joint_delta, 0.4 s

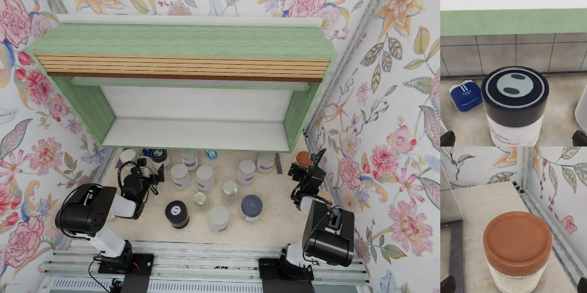R joints -19 86 30 36 0 0, 393 -439 133, 89 -30 -34, -32 -95 0, 95. L joints -4 96 17 69 0 -1, 392 276 112, 98 -7 -18, -7 -100 0, 95. Camera -116 -58 891, 63 2 -78, 3 -100 0

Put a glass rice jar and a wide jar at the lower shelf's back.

R501553508550506499500 L499585522568499500500
